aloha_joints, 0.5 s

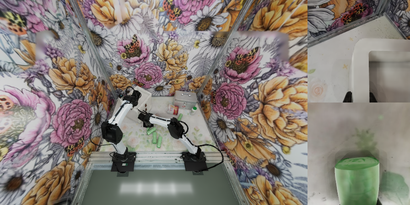R joints 58 139 115 -58 9 54, 291 104 18, 21 2 -98, 5 -100 -1, 27. L joints -17 98 97 -69 -44 -71, 387 309 262, 44 59 -68, 86 -50 11, 17. Camera -128 55 901, 65 -1 -76, -1 -100 1
[-0.295, 1.704, 1.685, -1.204, -0.773, -1.236, 0.18, 1.005, 2.433, 2.013, -1.018, 0.160, 0.937, 0.28]

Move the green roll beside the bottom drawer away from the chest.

[-0.295, 1.704, 1.685, -1.204, -0.773, -1.236, 0.03, 0.974, 2.284, 2.075, -1.269, 0.157, 1.020, 0.11]
